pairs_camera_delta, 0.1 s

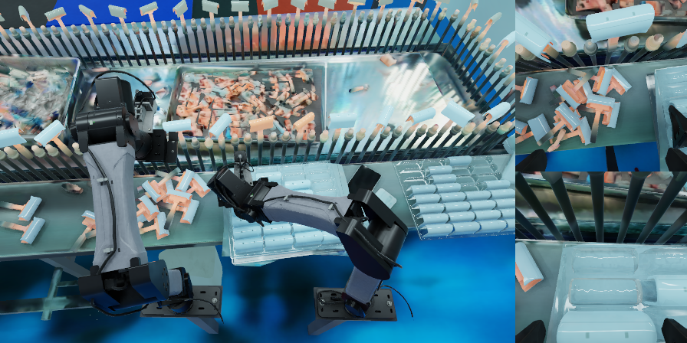R -45 41 894, -10 -22 97, 99 -10 8, 92. L -240 -48 726, 2 7 100, 100 1 -2, 92. Camera 907, 0 -53 -85

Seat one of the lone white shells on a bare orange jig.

R: position x=+5 y=+5 z=+3 rotation rx=-0.6 ry=+0.9 rz=-0.6
